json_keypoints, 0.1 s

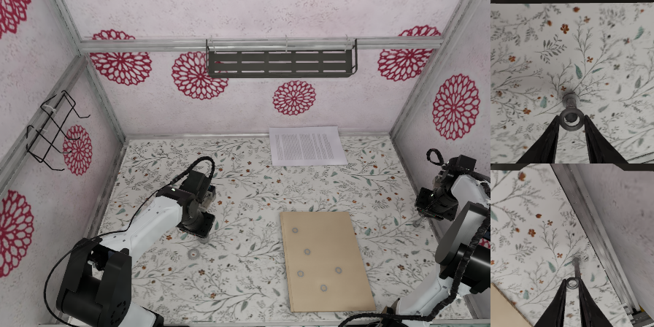R 332 -503 82, 22 -11 -97, -50 -87 -1, 18. L 284 192 83, 21 -9 -97, -37 -93 1, 36. Camera -123 56 882, 64 0 -77, -1 -100 -1
{"right": {"points": [305.7, -490.1, 197.9, 341.1, -486.8, 81.7, 322.0, -520.0, 81.3]}, "left": {"points": [258.7, 203.5, 199.5, 274.0, 166.4, 82.9, 294.9, 218.4, 82.6]}}

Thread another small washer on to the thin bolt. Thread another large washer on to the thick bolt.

{"right": {"points": [307.7, -497.3, 197.5, 339.9, -497.6, 80.8, 323.2, -524.8, 80.6]}, "left": {"points": [258.9, 203.8, 203.2, 277.0, 169.9, 86.9, 295.2, 215.5, 86.8]}}
